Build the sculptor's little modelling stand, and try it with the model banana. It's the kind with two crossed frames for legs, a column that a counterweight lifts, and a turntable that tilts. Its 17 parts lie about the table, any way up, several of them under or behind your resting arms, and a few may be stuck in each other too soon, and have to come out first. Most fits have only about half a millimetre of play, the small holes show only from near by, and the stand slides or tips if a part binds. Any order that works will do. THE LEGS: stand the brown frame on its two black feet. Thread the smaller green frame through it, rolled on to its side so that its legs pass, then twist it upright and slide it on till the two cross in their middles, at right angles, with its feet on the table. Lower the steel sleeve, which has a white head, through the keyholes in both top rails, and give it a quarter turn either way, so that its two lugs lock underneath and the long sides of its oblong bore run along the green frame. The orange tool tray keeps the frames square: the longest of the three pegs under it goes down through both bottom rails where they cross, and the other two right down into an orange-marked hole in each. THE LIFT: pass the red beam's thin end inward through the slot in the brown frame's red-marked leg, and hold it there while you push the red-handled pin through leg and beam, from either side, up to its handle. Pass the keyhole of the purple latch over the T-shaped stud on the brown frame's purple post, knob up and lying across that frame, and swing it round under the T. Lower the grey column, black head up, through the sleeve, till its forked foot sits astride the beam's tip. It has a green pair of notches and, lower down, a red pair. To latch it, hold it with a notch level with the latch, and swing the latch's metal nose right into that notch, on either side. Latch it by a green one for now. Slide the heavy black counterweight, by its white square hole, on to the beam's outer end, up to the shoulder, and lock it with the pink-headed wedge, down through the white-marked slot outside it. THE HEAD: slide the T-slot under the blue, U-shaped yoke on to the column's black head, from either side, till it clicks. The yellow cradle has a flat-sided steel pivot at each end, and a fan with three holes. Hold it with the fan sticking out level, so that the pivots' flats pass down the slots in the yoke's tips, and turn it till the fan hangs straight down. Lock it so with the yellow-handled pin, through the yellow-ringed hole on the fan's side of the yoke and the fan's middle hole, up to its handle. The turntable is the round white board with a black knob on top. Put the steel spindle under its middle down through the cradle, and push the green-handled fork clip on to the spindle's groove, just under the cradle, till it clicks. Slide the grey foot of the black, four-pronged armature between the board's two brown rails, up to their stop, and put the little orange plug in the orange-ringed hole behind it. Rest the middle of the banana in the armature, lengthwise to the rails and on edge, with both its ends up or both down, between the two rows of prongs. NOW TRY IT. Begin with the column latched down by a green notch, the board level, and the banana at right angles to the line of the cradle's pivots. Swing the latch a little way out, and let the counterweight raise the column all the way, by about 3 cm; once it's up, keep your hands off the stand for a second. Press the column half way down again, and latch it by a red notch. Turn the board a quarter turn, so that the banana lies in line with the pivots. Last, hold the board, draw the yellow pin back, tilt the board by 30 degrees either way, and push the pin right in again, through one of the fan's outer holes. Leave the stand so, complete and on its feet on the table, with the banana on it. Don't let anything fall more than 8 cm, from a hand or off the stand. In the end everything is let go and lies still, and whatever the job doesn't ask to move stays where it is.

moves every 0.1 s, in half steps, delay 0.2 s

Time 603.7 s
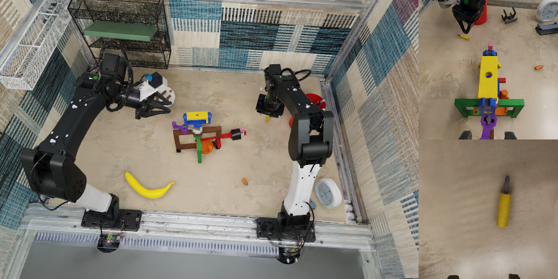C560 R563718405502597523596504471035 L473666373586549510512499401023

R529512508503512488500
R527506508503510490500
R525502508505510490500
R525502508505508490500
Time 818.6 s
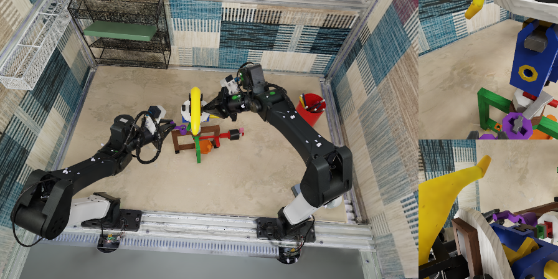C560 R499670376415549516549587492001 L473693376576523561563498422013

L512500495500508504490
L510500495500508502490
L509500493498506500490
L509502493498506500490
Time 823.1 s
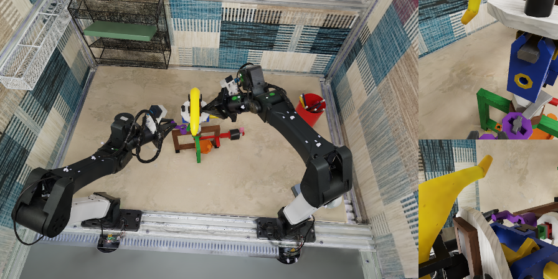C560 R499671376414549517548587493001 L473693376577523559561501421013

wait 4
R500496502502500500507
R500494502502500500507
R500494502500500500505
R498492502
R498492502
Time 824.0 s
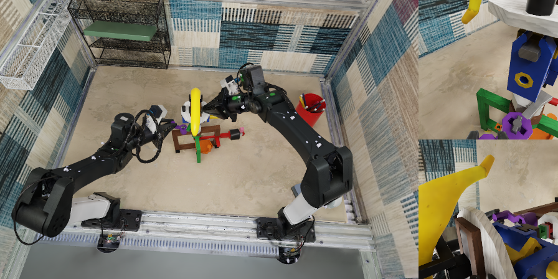C560 R499671376414549517548587493005 L474693376577523559561501421013

R498492502
R498492502
R498492502
R498492504
R498492504
R496494504
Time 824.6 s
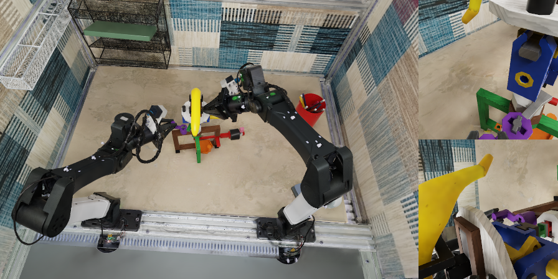C560 R500670376415550517549587492006 L474693376577523559561501421013

R496498504
R498500504
R498500504
R498500504
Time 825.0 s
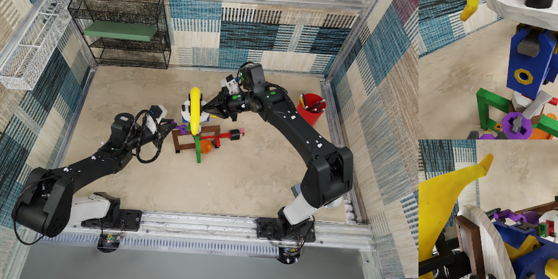C560 R499670376415549517549587492006 L474693376577523559561501421013

hold
hold
hold
hold
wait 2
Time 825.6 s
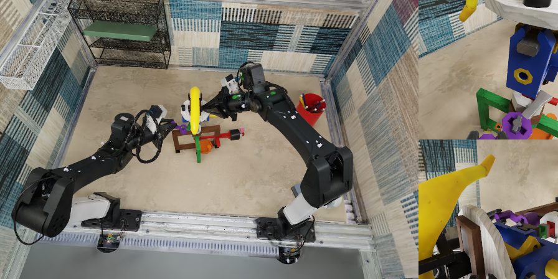C560 R499669376415549517548587493006 L474693376577523559561501421013

hold
hold
R500502498500498500507
R500502498500500500507
hold
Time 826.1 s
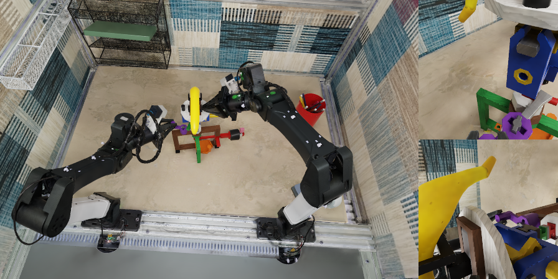C560 R499669376414549517548587493007 L474693376577523559561501421013

R500504498
R502504500
R502504500
R502504500
R502504498
R500504498
R500504498
R502504500
R502504500
R502504500
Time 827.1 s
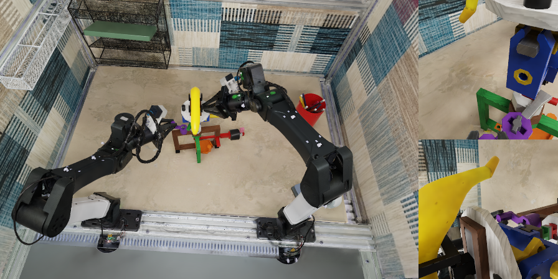C560 R499669376414548517548588493012 L474693376577523559561501421013

R502504498
hold
hold
hold
hold
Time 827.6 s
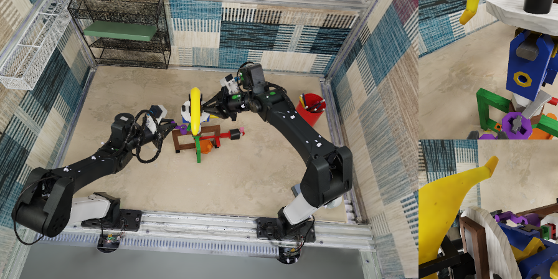C560 R499670376414548517548587493012 L474693376577523559561501421013

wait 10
R500498498500500500496
hold
hold
R500494500
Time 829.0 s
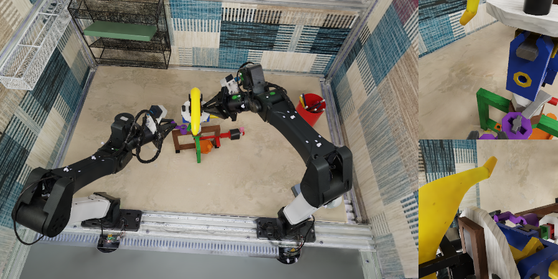C560 R499670376415549517549587493009 L474693376577523559561501421013

R500496500
R500496500
R498494500
R498496500
R498496500
R500496500
R500496500
R498496500
R498496500
R498496500
R500496500
R500496500
R500496500
R498496500
R498496498
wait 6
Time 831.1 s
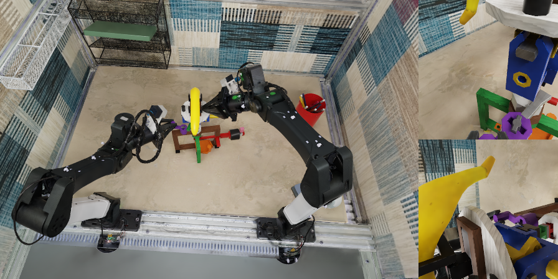C560 R499670376415549517549587493007 L474693376577523559561501421013

hold
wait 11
R500502502500500500505
R500502502500500500505
hold
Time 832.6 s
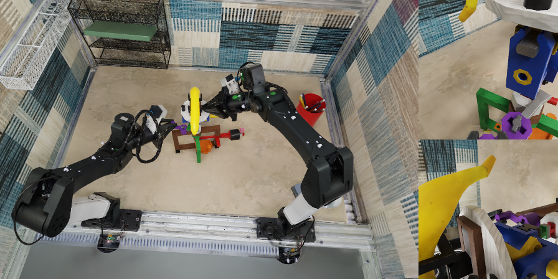C560 R499669376414549517548587493008 L474693376577523559561501421013

R500504502
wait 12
L498500500500496500490
L498498498500494500490
L498498496500490498490
L498498496500488498490
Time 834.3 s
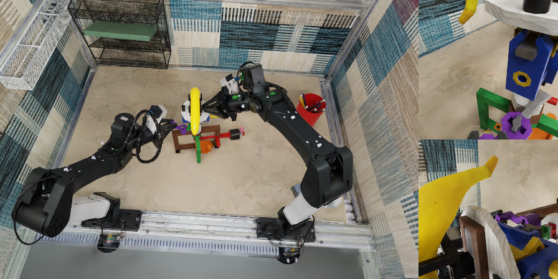C560 R499669376414548517548588493012 L474693376577523559561501421013

L496498498500486498490
L496498498500486498490
L496498500500488498490
L496498502500492500490
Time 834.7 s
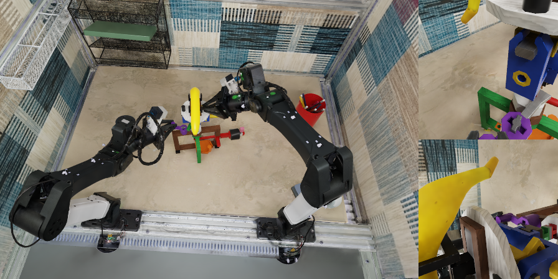C560 R499669376414548517548588493012 L474693375574523563565500424013

L496498502
L496498502
L496498502
L496498502
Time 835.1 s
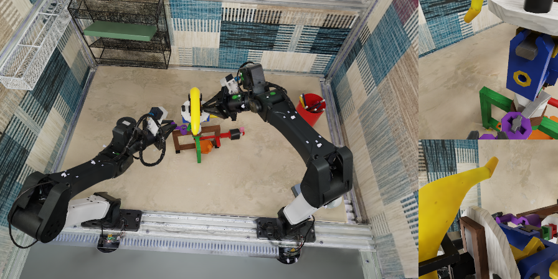C560 R499669376414548517548588493012 L474693375573523565567500425013

L496498502
hold
L496498502
hold
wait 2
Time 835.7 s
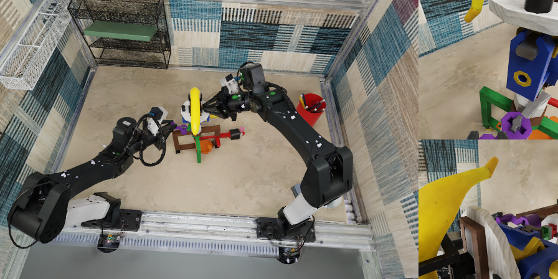C560 R499669376414548517548588493012 L474693375572524565567500426013

hold
R508494499
R518484499
R526480494
R530474494
R527470490
R523466486504498504500
R519464484504496506500
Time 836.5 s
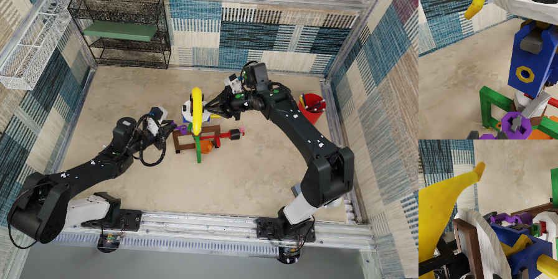C560 R503670377415550517550586491012 L474693375572524565567500426013

R519460482506496506500
R517456483507496507500
R511454485509496507500
R505452486511496509500 L498498500502498498490
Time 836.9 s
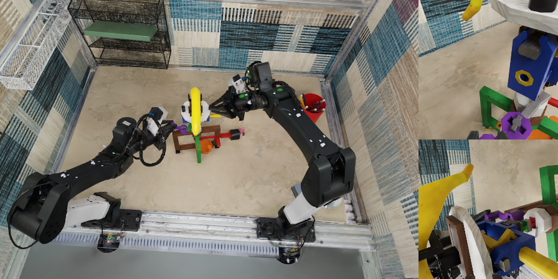C560 R506670377416552517551585489012 L474693375572524565567500426013

R501452486511496509500 L498498498502494498490
R501454486511496509500 L500496498502492498490
R501454488511496509500 L498496498502490500490
R501454488511496509500 L496496500502490500490
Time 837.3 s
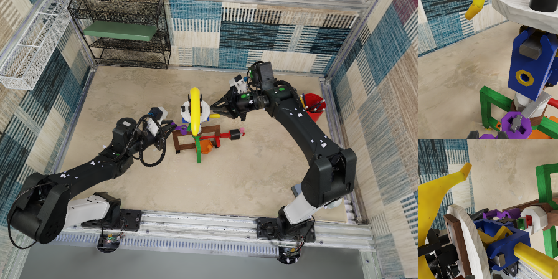C560 R507670376417553516551585489012 L473693375571523566568500427013

R499460490509498509500 L496498500502490500490
R500472494506498506500 L496498500502488498490
R498490498 L498498500500492498490
R498500504 L498496502500494498490
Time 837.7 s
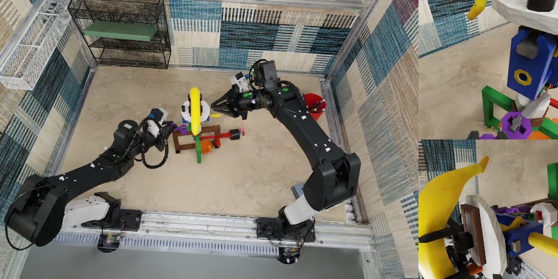C560 R507665375415549517549587493012 L473693374569523569571500429013

R498504504 L498496502
R498504504 L498498502
R498504504 L498496504
R498504504 L498498504
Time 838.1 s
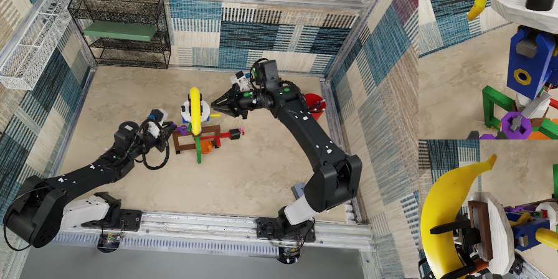C560 R507664374414548517548588494012 L473693374568523570572500431013

R498504504 L498496504
R500506504 L498496504
R500506504 L498496504
R500506504 L498496504
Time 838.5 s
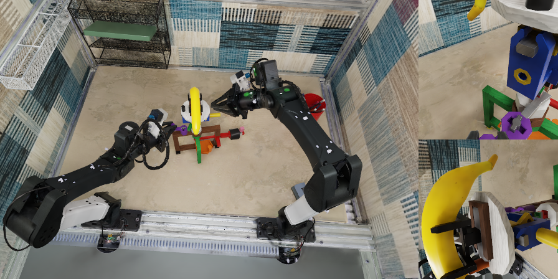C560 R507664374414548517548588494012 L473693374567523570572500431013

R500506502 L498496504
R500506502 L498496504
L498496502
L498496502
L498498502502500500521
L498498500500500500521
L500498498500500500517
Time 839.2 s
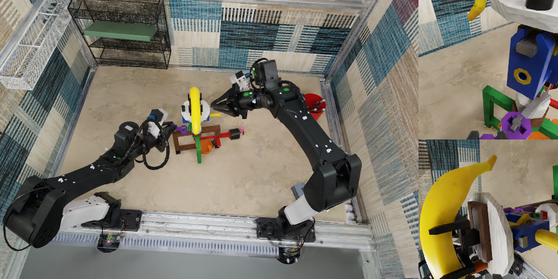C560 R507664375414548517548588494012 L473693374567523570572499431014

L507488493504506498500
L509484493506506496500
L510480495506508494500
L499476484506508494500
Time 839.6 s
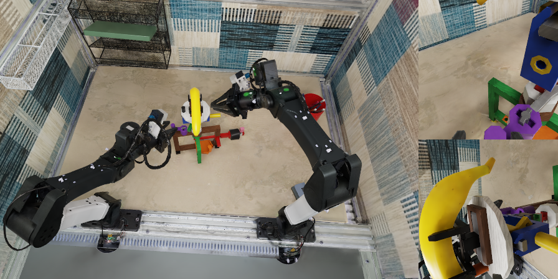C560 R507664375414548517548588494012 L472695374564527572575500434032

L490472475506508494500
L490472475506508496500
L490476475506508496500
L492486477502508498500
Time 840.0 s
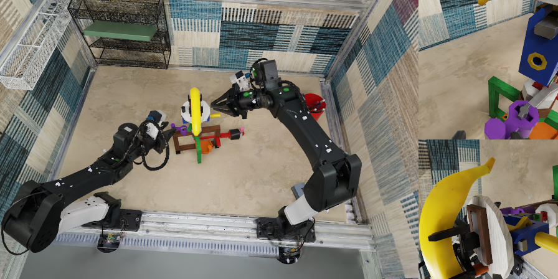C560 R507664375414548517548588494012 L470694373564526572575500434032

L492490477502508498500
L492486479504508498500
L494488478504510498500
L494488478504510498500
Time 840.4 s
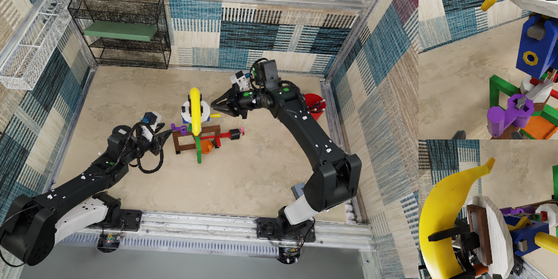C560 R507664375414548517548588494012 L468692370564525573575499434032

L496486478504510500500
L501486482504510500500
L503488486504510500500
L505490492504508498500
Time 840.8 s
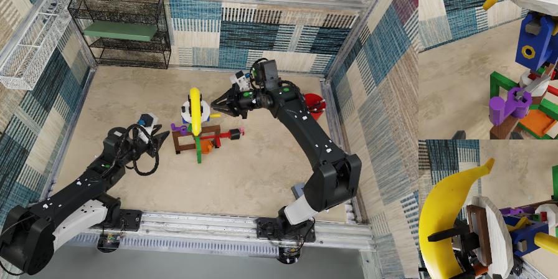C560 R507664375414548517548588494012 L466692368564525572575499434032

L507488493504508498500
L507486493506508498500
L507486493506508498500
L506486494506506498500
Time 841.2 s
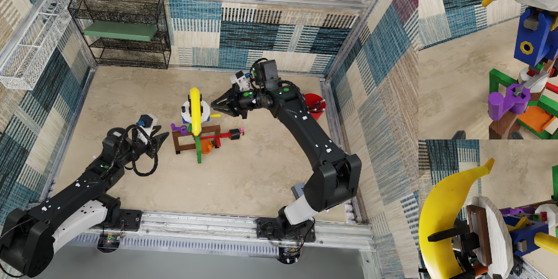C560 R507664375414548517548588494012 L466692367564526572575499433032

L504486496506504498500
L502490500
L502494502
L500496502
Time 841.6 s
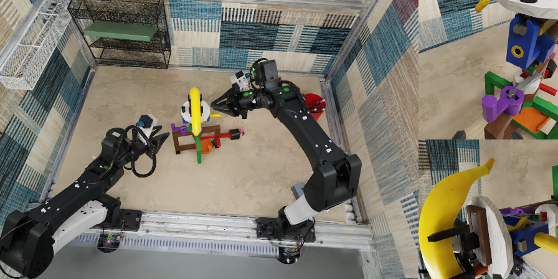C560 R507664375414548517548588494012 L466691366567524570573499431032

hold
hold
hold
hold
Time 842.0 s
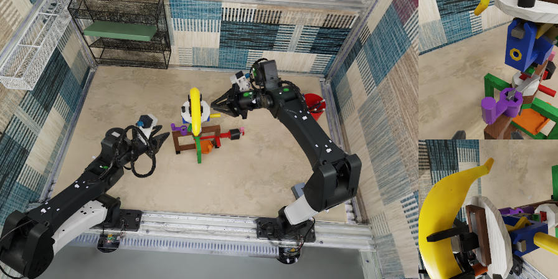C560 R507664375414548517548587494012 L466690366567523570572500431032

hold
hold
hold
R520476504505510512523 L502482500497504508500
R541454509508520521523 L504460502497510514500
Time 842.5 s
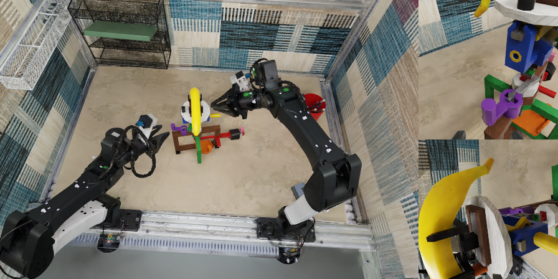C560 R507664375414548517548587494012 L466690367567523570572500431032

R557450507513526531512 L508440501496514520500
R554440504521524536500 L512432499494518525500
R540458503523518534500 L513448493488524531500
R529476508521514532500 L513464489483526535500
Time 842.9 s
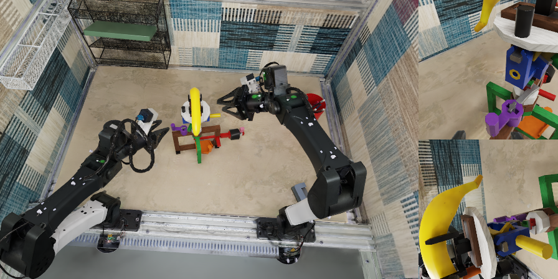C560 R514665377414543528541590488034 L467682368568526569570505429032

R519494511518510529500 L511472487479528536500
R515500509520508526500 L513474483479530536500
R506494506522506524500 L513478483479532534500
R502490502524504524500 L513480481479534534500
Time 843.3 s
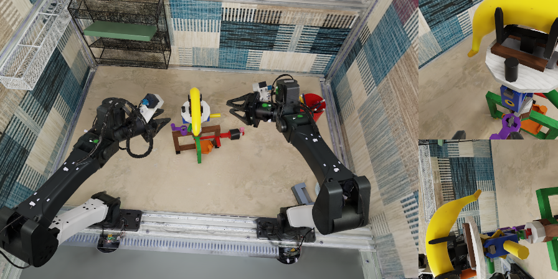C560 R521669378413531539528595486034 L470672370570538560561512421032

R498484500526500522500 L513486483478536532500
R498484498526498520500 L515488483478538530500
R494482496524496518500 L515492485476540526500
R490490495520496519500 L515494485476540524500
